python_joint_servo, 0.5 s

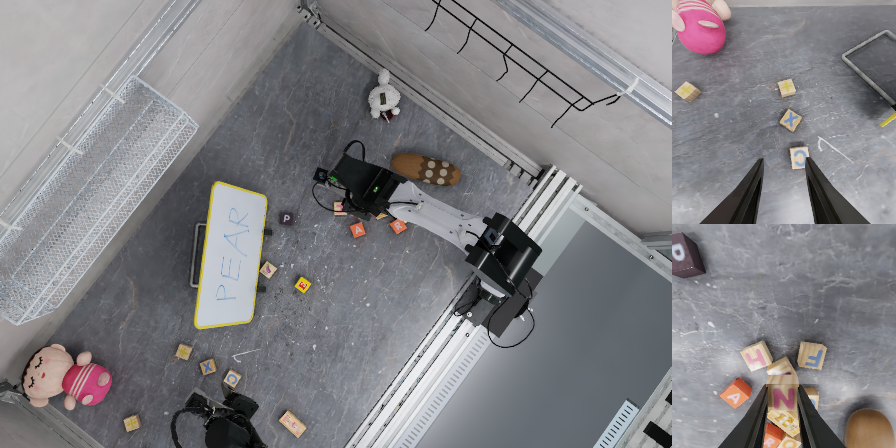R joints 3 105 71 -43 -3 -12, 377 -271 53, 21 6 -97, 26 -96 -1, 29. L joints -10 78 37 -8 -7 -7, 348 261 81, 66 0 -76, 0 -100 0, 44. Camera 321 -123 1210, 5 -6 -100, -80 -60 0
right.servo_j([0.055, 1.833, 1.240, -0.751, -0.059, -0.211])
right.gripper.move(0.029)
left.servo_j([-0.175, 1.367, 0.650, -0.139, -0.120, -0.127])
left.gripper.move(0.044)

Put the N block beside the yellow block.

right.servo_j([0.300, 1.814, 1.235, -0.741, 0.036, 0.159])
right.gripper.move(0.025)
